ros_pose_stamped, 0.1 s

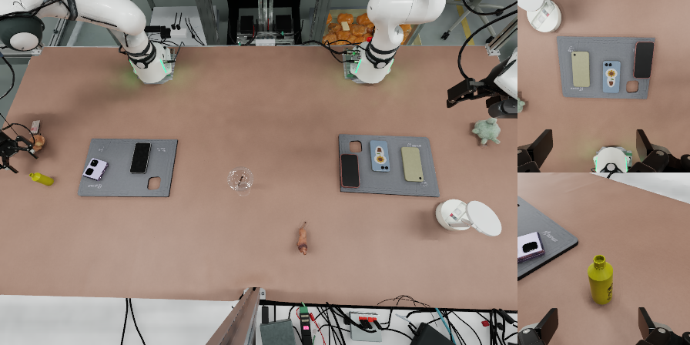R 522 -944 76, 53 55 -64, 72 -69 0, 89. L 492 540 488, -18 4 -98, -1 -100 -4, 89. Camera 885 49 1048, -34 -3 -94, -3 100 -3
right_pose: {position: {x: 0.5222, y: -0.9443, z: 0.0760}, orientation: {x: -0.834, y: -0.355, z: -0.390, w: 0.165}}
right_gripper: {position: 0.0887}
left_pose: {position: {x: 0.4918, y: 0.5403, z: 0.4884}, orientation: {x: -0.996, y: 0.006, z: 0.090, w: 0.019}}
left_gripper: {position: 0.0894}

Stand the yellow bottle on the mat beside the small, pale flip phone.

right_pose: {position: {x: 0.5284, y: -0.9390, z: 0.0686}, orientation: {x: -0.833, y: -0.355, z: -0.390, w: 0.165}}
right_gripper: {position: 0.0894}
